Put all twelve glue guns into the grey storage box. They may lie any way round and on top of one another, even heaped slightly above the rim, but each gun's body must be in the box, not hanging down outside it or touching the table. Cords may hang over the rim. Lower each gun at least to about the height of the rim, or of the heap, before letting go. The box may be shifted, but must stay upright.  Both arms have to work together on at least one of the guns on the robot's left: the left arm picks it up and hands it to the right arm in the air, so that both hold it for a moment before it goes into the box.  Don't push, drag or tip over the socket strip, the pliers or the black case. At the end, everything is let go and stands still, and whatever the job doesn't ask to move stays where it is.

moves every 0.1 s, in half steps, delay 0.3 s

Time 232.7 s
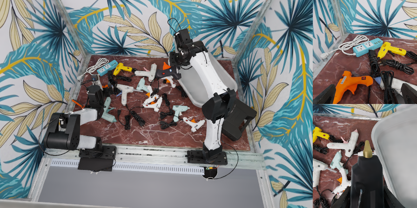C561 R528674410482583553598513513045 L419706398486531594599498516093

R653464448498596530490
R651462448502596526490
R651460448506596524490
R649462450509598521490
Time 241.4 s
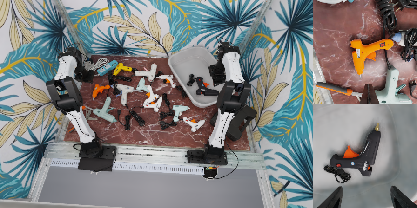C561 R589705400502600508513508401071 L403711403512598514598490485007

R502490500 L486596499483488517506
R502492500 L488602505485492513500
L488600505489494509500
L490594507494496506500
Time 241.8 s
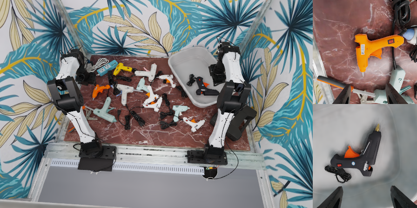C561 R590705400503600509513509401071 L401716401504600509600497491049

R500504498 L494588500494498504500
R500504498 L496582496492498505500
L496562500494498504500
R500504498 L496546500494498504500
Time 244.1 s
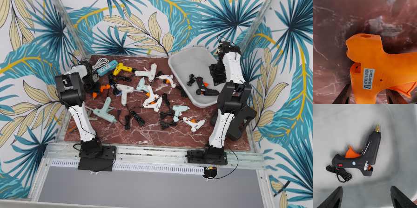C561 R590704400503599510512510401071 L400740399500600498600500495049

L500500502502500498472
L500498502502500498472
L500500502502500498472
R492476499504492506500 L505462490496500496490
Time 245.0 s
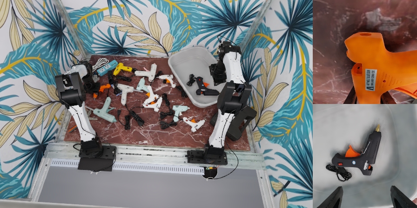C561 R589702400501599511515511402071 L401738398501600495600498494029

R408404502546426529500 L546284529576526471490
R400426503546420529500 L552282527588534468490
R396444503546418529495 L564288528602542473490
R392450505548418529495 L576294533611548477490
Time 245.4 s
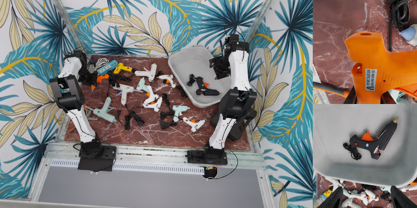C561 R583685399487595529535532412071 L405715402509599511599492488029

R388450509552418527500 L601310535617554484490
R386444508558418526500 L615314542623560488490
R386438508562420526500 L637332537624564490490
R390434505564422528500 L659340534626568492490
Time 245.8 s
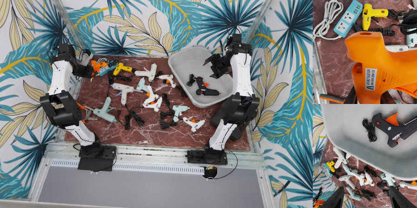C561 R571678398464586537556551435067 L413688403526583549594489468029

R390432505566422528500 L672354525624570492490
R392434501568424530500 L675358516624570490490
R392434497570426529500 L673358511623572488490
R393432493572426531500 L671358503623572484490
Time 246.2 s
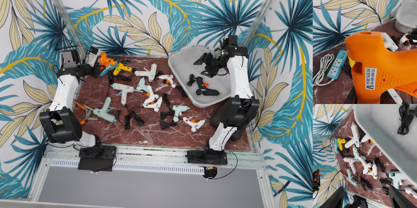C561 R556673398442572539566569470067 L433676406549551571580505441029

R395428493576428531495 L666374501617572482490
R397426493576430533495 L664394493611570481490
R401434491572434533500 L658406491603568481490
R405440490570436533500 L654402494601566479490
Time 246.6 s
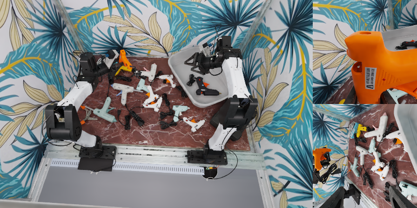C561 R543668397423555534561578511066 L461668409577514562556533424029

R415458492556446530500 L630394497593554478490
R425474495546452527500 L610402497581544479490
R450488499529466520500 L559418488555526484490
R470494502519476517500 L523434486535512488490
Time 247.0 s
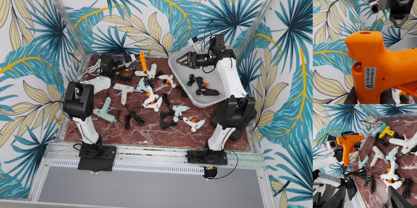C561 R529659396410536524543575551062 L489667413595489531531559425029

R482492501513484513500 L499446484520504493490
R486492501509488511500 L495452492514500493490
R488496501507488510500 L496456496510500493490
R488496499505490510500 L496456498510498493490
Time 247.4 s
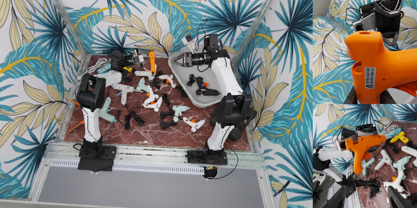C561 R523658396405528516531570565062 L501661412597479511523574437029

R490498499505490508500 L496460498508498493490
R492498499502494506500 L496472498504498496490
R494500498 L496482500
L498484500
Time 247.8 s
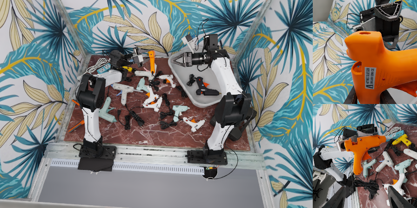C561 R522657396404525514528568567062 L501658412597477509524576439029

L498484500
L498486500
L498488500
L498490500
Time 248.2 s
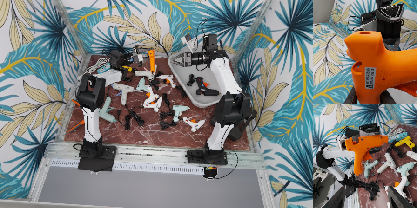C561 R521656396403522512524568569062 L501657412597476509524576440029

L498494500
hold
hold
L500504502
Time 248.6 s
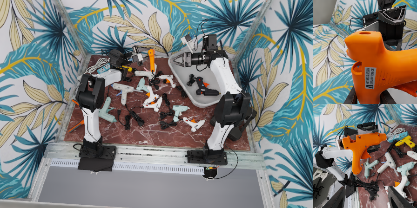C561 R521657395403522512524568569062 L500655412596475509525576441029

L500504502
hold
hold
hold
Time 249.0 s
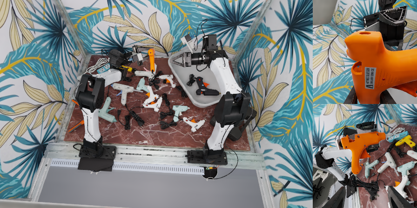C561 R521657395403522512524569568062 L500655412596475510526576441029

hold
R476500498498496498500
R450498495496492498500
R417500487496486498494
R401500489498482500494
R405502494500484500500
R414504502502484500500
R437502510504490500500
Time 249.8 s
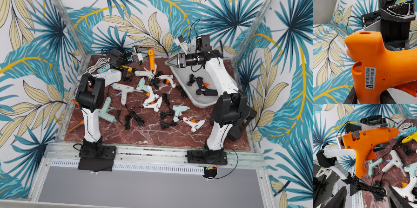C561 R512658392403523504520571567058 L500655412596475510526576440029

R451502511506492500500
R475498512506498500500
R489492513506500500500
R497490512506502500500
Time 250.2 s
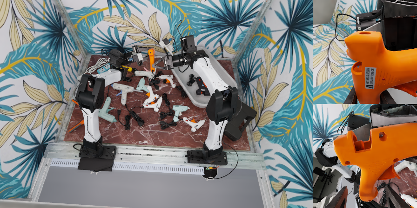C561 R498660390403523493512573568057 L500655412596475510526576440029

R499490512506502500500
R501494512504502500460
R501494510504502500460
R501496508504502500462
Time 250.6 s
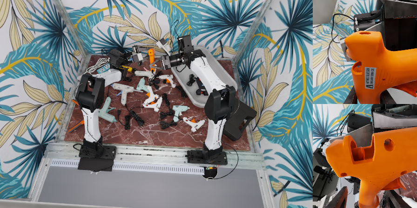C561 R495660390403523492511572568057 L500655412596475510526576440029

R500496504502500502475
R500496504502500500476
R500496504502500500476
R500496502
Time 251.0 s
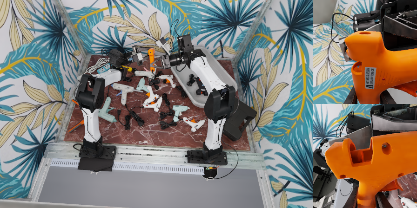C561 R495660391403523493512572569025 L500655412596475510526576440029

L504502496
L504502496
L502502496
L502502498
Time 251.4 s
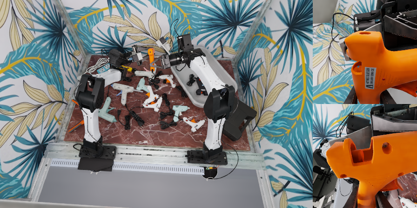C561 R495660391403523493512571569024 L500655412596475511527576440029

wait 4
L500502498502502500530
L500502498502502500530
L500502498502502500525
R502496498 L500504500
R502496498 L500506500
R500496498 L502506500
R534494504506510500490 L468516504492490499500
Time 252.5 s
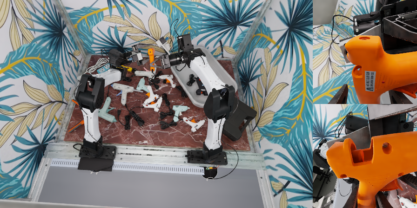C561 R495660392403524493513571569024 L500655412596475510526577441057

R569494513510520495490 L436526506486480499500
R611496537521532487490 L400560503456468499500
R638492557537542478490 L374570500432458499500
R639504571548542465490 L387572489412454498500
R631520577551540455490 L409578486398454497500
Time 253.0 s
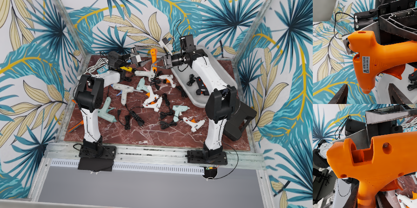C561 R501661394403525499518570569024 L495660412596477515527574438057

R624532586550536445490 L433588484388456497500
R622534592548532439490 L443606484380456500500
R627538598544530433490 L445618480376452504500
R629556602537530429490 L442628472374450508500
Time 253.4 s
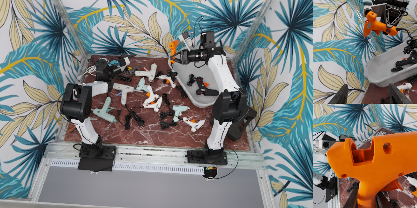C561 R524661407412537528545550574024 L478669408591488541541547422057

R633574599525530428490 L439632464377448514500
R631580596519530427490 L439634454379448518500
R614596585505524431490 L437628450381446526500
R597612570496522436490 L434610446388446530500
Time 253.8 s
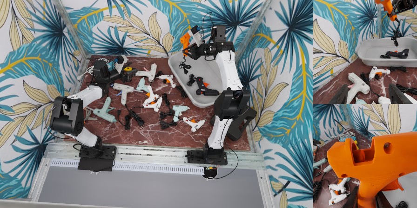C561 R540662419429550550565518574024 L473677405582511556555510417057

R567638544480516447490 L436598440394446535500
R548656523469514454490 L435598432394446541500
R530664506461510460490 L433608430395446549500
R514666497460506465490 L429616427393448555500
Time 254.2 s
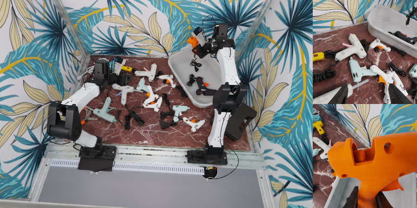C561 R559676434458567562576488564024 L464692401562554557577474442057

R505662490460504467490 L427612425400450561500
R509668481456504465490 L429600427406454564500
R515680477452504465490 L442584440422464559500
R516680477452502465490 L455574453433472555500
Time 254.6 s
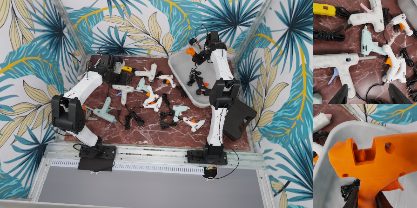C561 R563699437473582551576485564024 L457703397536585537593472475057

R509654481460500471490 L463550456453482539500
R505634486466498474490 L469528458470490528500
R507592480473498482490 L473510458481494517500
R510560473479500487490 L478504467487496513500
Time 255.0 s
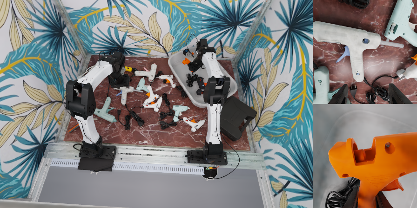C561 R562722437486593535574487566024 L453714395511599509599489497057

R512538467481500491490 L484502473489498511500
R510526471485500493490 L484502475489498511500
R510526473485500493490 L489502479491498509500
R508524473485502493490 L493502486494500504500
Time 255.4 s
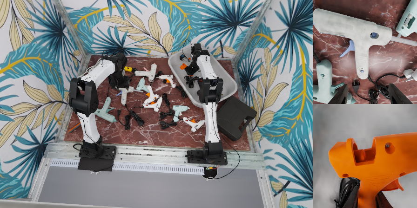C561 R562733438491596528572487568024 L451716393505600503600495500057

R507524478488502495490 L497502492
R505520484492500497490 L500502498
R501518490494500498490
R500514494
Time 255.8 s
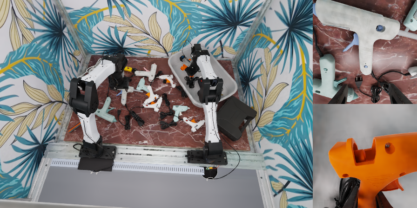C561 R563734437494596526572487568024 L449717390501600499600499501057

R498506498
R498506500
R498506500
R498504500
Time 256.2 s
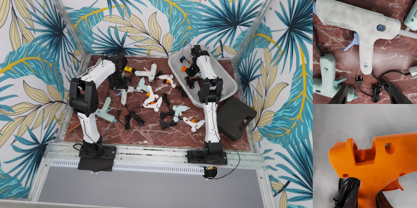C561 R564735435495597523572488568024 L449717390501600499600499501057

hold
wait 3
R498502500500500500527 L507528510504500500500
R498502500500500500527 L511556521508502497500
R498500500500500500523 L511580519506502498500
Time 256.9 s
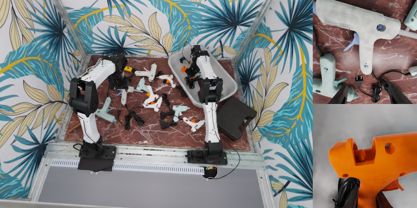C561 R564736435495597522572488568024 L449717390501600499600499501057

L511592517
L507588516502502500500
L507578514
L505564514504500500500
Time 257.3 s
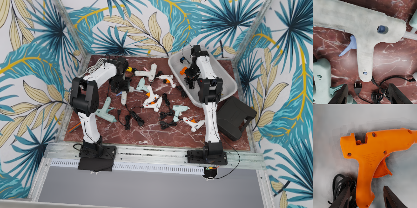C561 R564736435496597523572487568050 L450722390501600499600499500057

L502558506502500500500
L502540506
L502526506
L503514508
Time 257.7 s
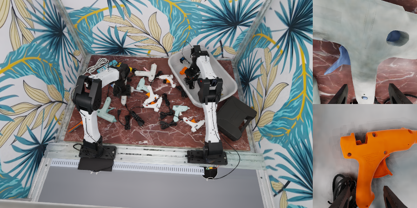C561 R564736435496597523572488568050 L450736389501600498600499500057

L500510506
L500510502
L500510500
L498510500
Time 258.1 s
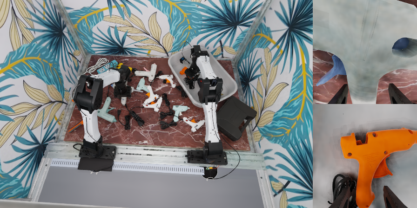C561 R564736435496597522572488568050 L450738390501600499600499500057

L498508498
L498506500
L500502500
hold
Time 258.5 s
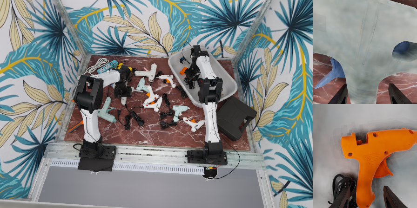C561 R564736435496597522572488568050 L451739390501600499600499500057

hold
hold
L500500500500500500460
L500500500500500500460
L500500500500500500462
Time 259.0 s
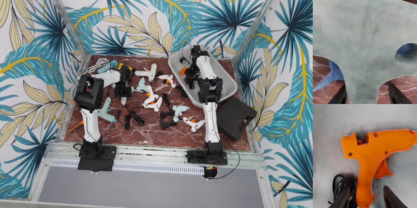C561 R564736435496597522572488568050 L451740390501600499600499500057

L502498500500500498470
L502500498498500498470
L502498500498500498470
R498464500506500504500 L499464484492500499490
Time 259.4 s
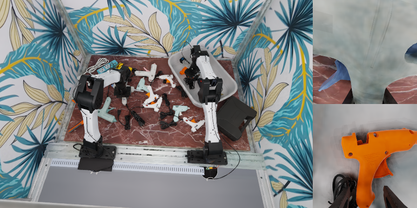C561 R564736435496597522572488568050 L450740390500600499600500500031

R498428498515500507500 L494428470486500501490
R495370512531500510500 L500384476488502497490
R494310528547500515500 L509346489497504490490
R483260543572498523500 L520318501508510473490
R475240542586496530500 L526300498515512461490
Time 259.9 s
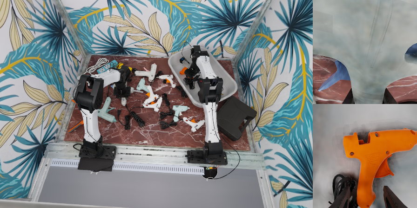C561 R563736434495597522572488568050 L450739388499600495600501500032

R454262499593490542500 L534292492520518447490
R436282476604484551500 L533290488524520436490
R420316449606476559508 L545292481531526424490
R410322448614468563508 L559290476536532415490
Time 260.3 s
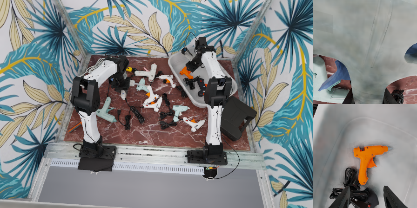C561 R559708433483588544572480567050 L453716389509599495599490495032

R400324447620458562508 L584294464540542405490
R393322433624450562500 L605296455543548397490
R394320415626442558506 L626316441539554393490
R393316393630436553500 L636328431537558389490
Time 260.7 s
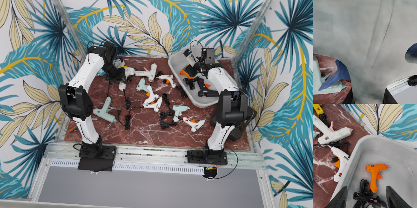C561 R548694419458560568571475565058 L458691388540592503591461484032

R392322377629430548506 L637356425529560394490
R391330361629426542500 L639378419523562398490
R399354370616432532505 L617396428518554415490
R410390386598438526500 L590406438517544427490
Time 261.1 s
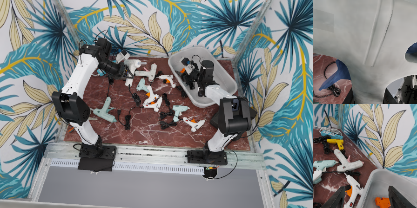C561 R534684411433519572564466569065 L473673381576565499561429464032

R442422412571458517500 L551410460518530445490
R480434439549478513500 L524420476517518457490
R507436461535494510500 L511428485516510467490
R513450477525500508500 L505434490516508471490
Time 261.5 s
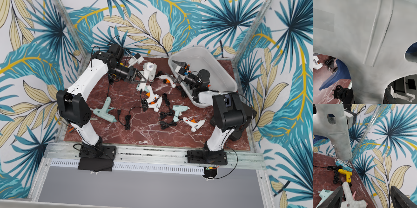C561 R517672398413483547548446569071 L491668371589540480527415455032

R513462485516504507500 L503438488514508475490
R513468489513504507500 L501438486514508475490
R514474493508504505500 L501442486515508477490
R512480495506504504500 L501448488515506481490
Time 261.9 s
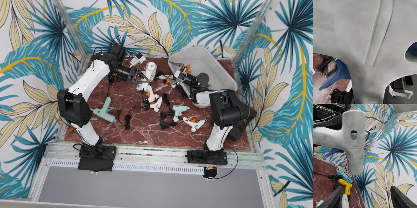C561 R515668393410475537544438565071 L493667371591534478521414453032

R508486497 L501460490511504485490
R506490500 L502476494505502492490
R504496502 L502492500
R502500504 L500504504
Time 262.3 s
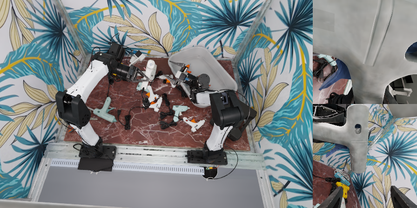C561 R515665392411472535545436562071 L493661369593528477513415449032

R502502504 L500506504
R502502504 L500508504
L500508504
L500506504
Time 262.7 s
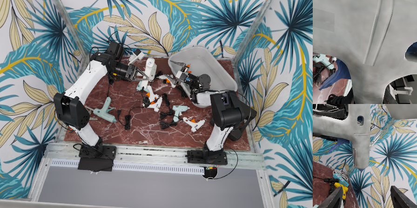C561 R516664392411471536546435561071 L493658368594525476509416446032

L500506504
L500506504
L500508504
L500508504
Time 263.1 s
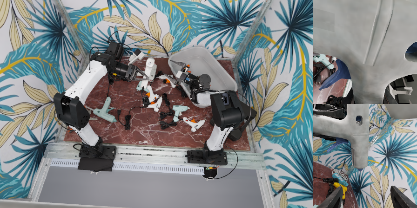C561 R516664392412471536546435561071 L493658368594525476509416446032

L500508502
L500508502
L500508502
L500506502
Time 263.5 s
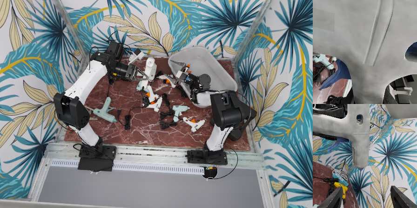C561 R516664392412471537546436561071 L493658369594525476509416447032

L500506502
hold
hold
hold
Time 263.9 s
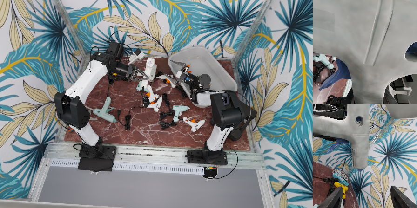C561 R516664392412471537546436561071 L493658369594525476509415447032

R464492504496492498500
R431482511492484499500
R397462515498476498500
R377452518502472500500
R395472523500478500500
R415490524496482498500
